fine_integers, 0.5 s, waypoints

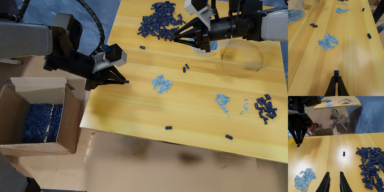R 456 -18 105, 8 93 -36, 99 -11 -8, 19. L 330 140 60, 0 -81 -58, -100 0 0, 7. Camera 37 58 557, 44 3 -90, 4 -100 -1
45642,-1848,10528,-15955,-13484,-10089,1858,32961,13990,6032,16504,-16515,8440,664

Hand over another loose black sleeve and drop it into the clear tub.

44352,1502,12665,-14070,-13228,-11019,1792,38543,13177,11048,15094,-15110,9572,140
